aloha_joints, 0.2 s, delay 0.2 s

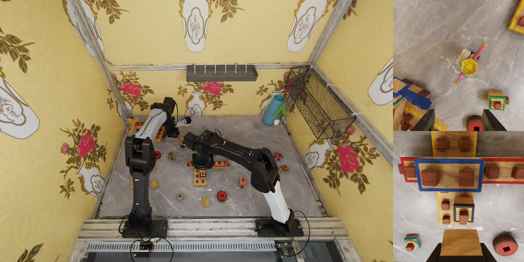R joints 53 124 113 -76 0 53, 257 38 119, 2 3 -100, 0 -100 -3, 31. L joints -12 125 119 -69 5 61, 469 196 150, 22 -14 -96, -93 -31 -17, 47. Camera -141 58 882, 65 1 -76, 0 -100 -2
[-0.204, 2.175, 2.068, -1.209, 0.093, 1.058, 0.53, 0.926, 2.168, 1.965, -1.327, -0.001, 0.928, 0.35]

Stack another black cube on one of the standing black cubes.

[-0.204, 2.175, 2.068, -1.209, 0.093, 1.058, 0.53, 0.921, 2.198, 1.910, -1.279, -0.001, 0.934, 0.00]
